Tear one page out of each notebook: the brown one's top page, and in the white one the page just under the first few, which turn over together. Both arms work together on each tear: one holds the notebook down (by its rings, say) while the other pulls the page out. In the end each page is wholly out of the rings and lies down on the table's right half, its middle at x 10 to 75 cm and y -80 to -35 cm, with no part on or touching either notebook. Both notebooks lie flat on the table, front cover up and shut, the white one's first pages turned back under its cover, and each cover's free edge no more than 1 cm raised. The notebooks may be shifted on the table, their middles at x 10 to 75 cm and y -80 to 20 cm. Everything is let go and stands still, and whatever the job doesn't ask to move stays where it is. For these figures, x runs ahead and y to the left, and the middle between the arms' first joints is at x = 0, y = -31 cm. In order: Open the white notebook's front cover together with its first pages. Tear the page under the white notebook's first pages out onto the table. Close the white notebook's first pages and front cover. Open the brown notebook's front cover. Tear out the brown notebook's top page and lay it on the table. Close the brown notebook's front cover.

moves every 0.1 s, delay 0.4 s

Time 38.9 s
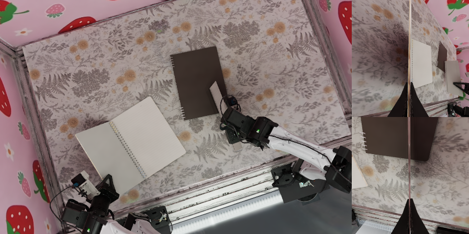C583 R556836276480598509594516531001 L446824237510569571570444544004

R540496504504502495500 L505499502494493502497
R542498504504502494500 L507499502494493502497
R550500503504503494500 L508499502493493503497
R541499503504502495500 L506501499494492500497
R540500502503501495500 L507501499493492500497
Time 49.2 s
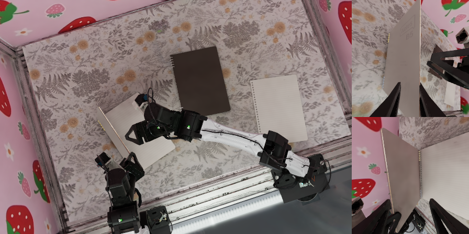C583 R465813270426565483558575532077 L464815253502571571569448550035

R494507493497496501500 L508490506513503485518
R495503497498497502500 L509487506517503480522
R494502498499498502500 L511484507519504477513
R500504502499498502507 L512485507516505482506
R507506507499498502507 L513487506512506489500
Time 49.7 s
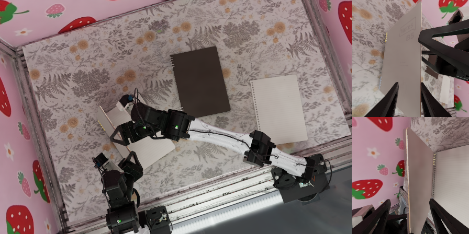C583 R455812269423560479553579532077 L463815254506567574564440548052

R517514514500498502514 L512488505509506494500
R526511520501498503511 L508491504506505496500
R520488521503499508506 L506494503505504497500
R514478522505499513500 L505495503504503498500
R511479518506498515500 L503496502503502498500
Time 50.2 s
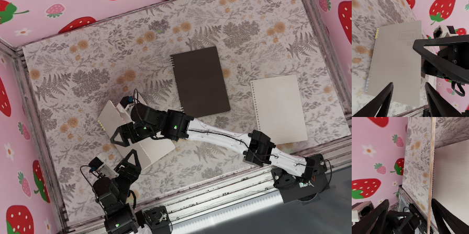C583 R458821268427563475556577530089 L464812254517555582552425540065

R513489514505497513500 L502497501
R512501515505496510500
R511507514505495508500
R510508515505495506500
R511510515506495505500
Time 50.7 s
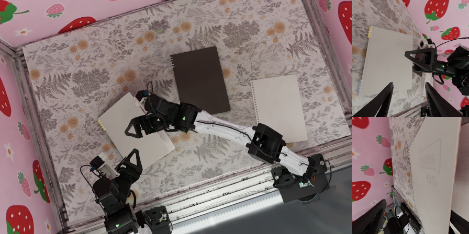C583 R469830275427564476558576528094 L466811255521551583551422535065

R513515515506494503500
R516515515505494501500 L503501505498504500500
R517512515505494499500 L506500511496509500500
R518507514504494498500 L512499519495513500507
R520506512503495497500 L517492526496516501507
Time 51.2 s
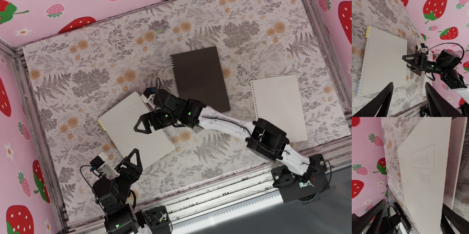C583 R475840281429565475558575531094 L466810255521551583551421535065

R527499514502498494494 L520487529499517501507
R532491517501501492494 L519485531500517502500
R539485520501502491490 L516487528500514502505
R542478524502503492493 L515489525500513502500
R543473526504503494500 L514489521501512501500
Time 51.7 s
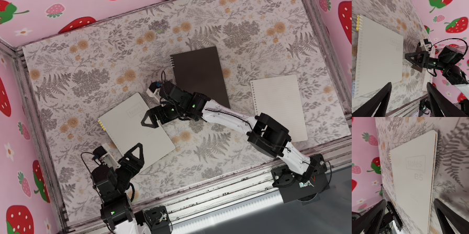C583 R482844287433570475561571535091 L471813263535558573553423536074

R533477519504502496500 L510490516502509501500
R535484517504501494493 L511491515501510501500
R538491517503502493493 L513492516500511501500
R544493520503502491500 L515492519499512501500
R536491516503502494500 L513494514499510501500
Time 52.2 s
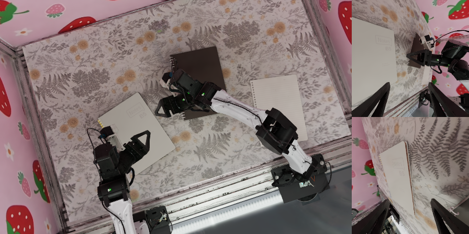C583 R494839296437575478568566530083 L475813271544561566556424532078

R537490519504502494493 L513496512498510500508
R539492518504502494493 L514497512497510500508
R543495520503502492500 L516497515497512500500
R535495513503501494500 L513498511497510500500
R537497517503501493494 L513498510497510500500
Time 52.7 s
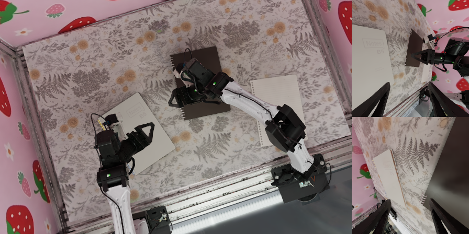C583 R507839304444580481576559527071 L478812277551562560560424527083

R538498517503501493494 L514498511497510499500
R543499520503502492500 L517498514496512499500
R534497514503501494500 L515499510497510499500
R536499516503501494493 L515500509496510499507
R538501516503501493493 L515500509496511499507
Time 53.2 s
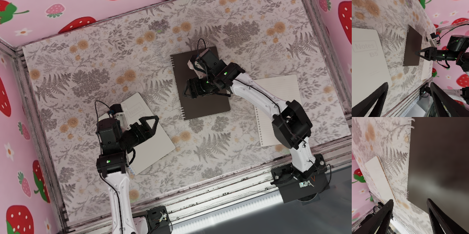C583 R520841311450585484582553524064 L482812284557563552562425524085

R542504518503501492500 L517500514496512499500
R534503512502501493500 L514501509496510499500
R537506513502501492493 L515502507496510499500
R537509513501501492493 L515502507495511499500
R538511513501501491500 L517501511495511499500
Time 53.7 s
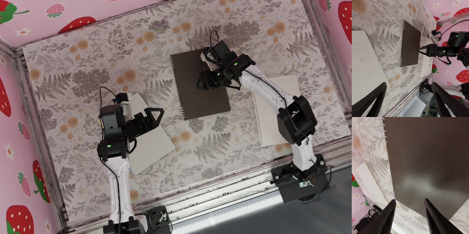C583 R532843320455588488586547521057 L485812290562564545563425520092

R535512511500501492500 L516502508495511499500
R526515506500500493500 L516503507496508499500
R516517499499499495500 L516503507496506499500
R510518495498498495500 L516503509497504499500
R507518494498498496500 L515503509497503499500
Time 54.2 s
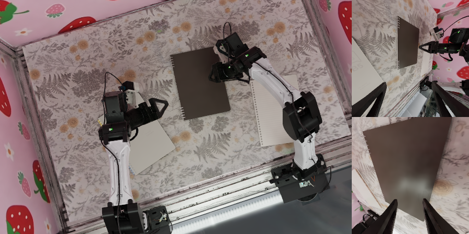C583 R543844327460591492590541518051 L489813296566565537565425516092

R506515496499498497500 L511503506497502499500
R505515496499498497500 L507501504
R505516496499498498500 L505500503
R505516496499498498500 L505500502
R505517496499498497500 L505500502
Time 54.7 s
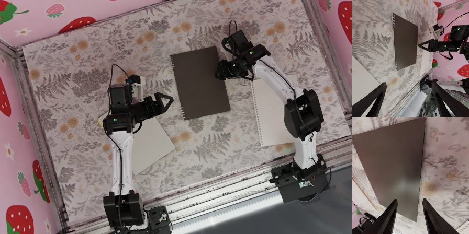C583 R545847327462592492591539517051 L492814298568566533565425515092

R505517496499498498500 L505500501
R505516496499498498500 L505501500
R505515496499498498500 L504501498
R505512496499499498500 L502501498
R505511496499499498500 L501501498
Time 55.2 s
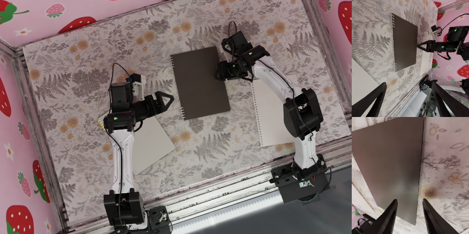C583 R545850328462592492591539517051 L492814299568565534565425515092

R505510496498499497500
R505509496498499497500
R505508496498499497500
R505507496
R504507496
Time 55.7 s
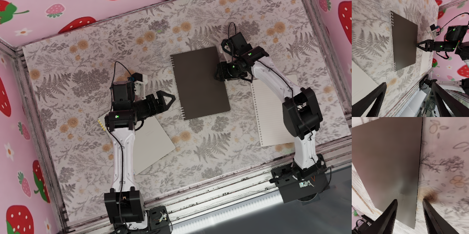C583 R545851327462592492590539518051 L493814299568566532565426516092

R504506497
R504506497
R503506498
R503506498
R503505498
R503505498
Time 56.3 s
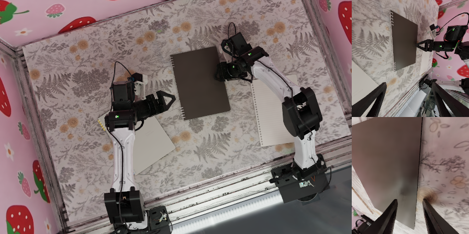C583 R545852327462592492590539518051 L493814299568566532565425516092

R503505498
R503505498
R503505498
R503505498
R503505498
R502505498
R501500498
R500495498
R496497497
R493498496
R490498496
R487498495
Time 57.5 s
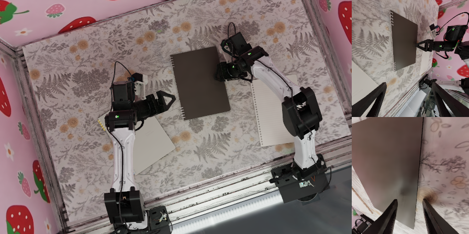C583 R545852327463592491591538518050 L494814299568566532565425516092

R486497496499501506500
R485496495498501510500
R486494495496501517500
R486493494494500523500
R487490494493500526500
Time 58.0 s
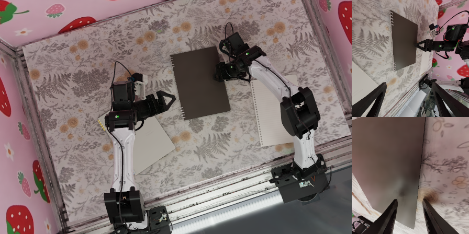C583 R544852327465593491591536519050 L494814299568566532565425516092

R486489494494499528500
R485484493494498529500
R486480493495498530500
R485473494496498528500
R485467494497498526500
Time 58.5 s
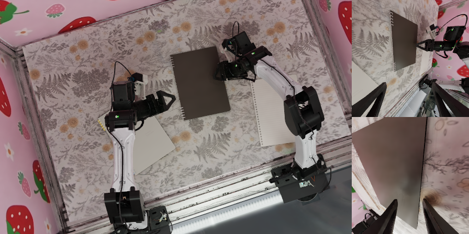C583 R543851327445583487581556514050 L494814299568566532565425516092

R482461494498497523500
R479455494498497523500
R477450497500498521500
R476447498501499520500
R479451499502499517500
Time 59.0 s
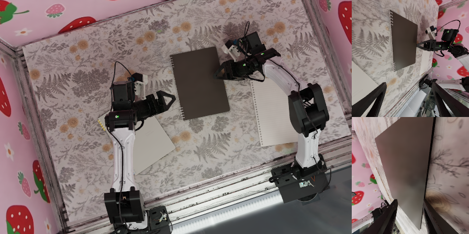C583 R542849325428567482567574508050 L494814299568566532565425516092

R483455499503499514500
R486457500504499513500
R488458501505499512500
R489459501505499511500
R489459502506498511500
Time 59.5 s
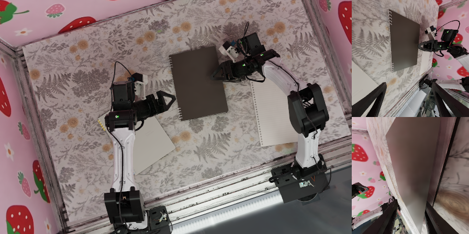C583 R538846324422559479560580505050 L494814299568566532565425516092

R490462502506498510500
R493471502505499508500
R496483502503499505500
R498494501
hold
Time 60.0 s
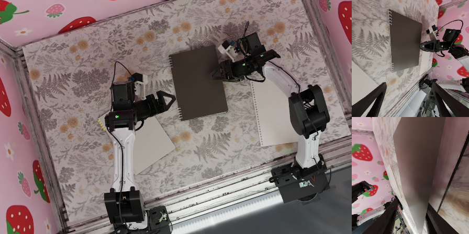C583 R537840324419555480555583506050 L494814299568566532565425516092

R501502501
R501502501
R501503501
R501502501
R501502501
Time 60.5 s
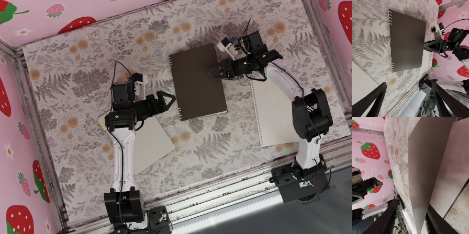C583 R535835324416551481551586509050 L494814299568566532565425516092

R501502501
R501502501
R501502501
R501503501
R501503501
R501503501
R495490499499502502500
R489478498498503505500 L500500501
R480467496499503504500 L500500501500501500500
R472457493500502503500 L500500502
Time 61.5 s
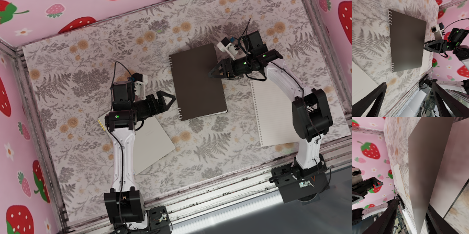C583 R535834324416551481551586509050 L494814299568566532565425516092

R472456493501501503500 L500499502
R469456496503501501500 L500499502
R469462496502503498500 L500500503
R470467495501503496500 L500499503501502500500
R466472493500503495500 L499499504
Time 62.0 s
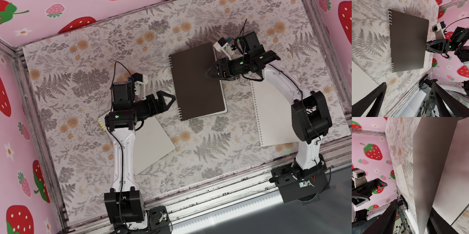C583 R528828323415549480549587507050 L494814299568566532565425516092

R464477493500504495500 L499500503
R464484494499504495500 L499501502
R462495493498504495500
R460505494496505495500
R461510496496505495500
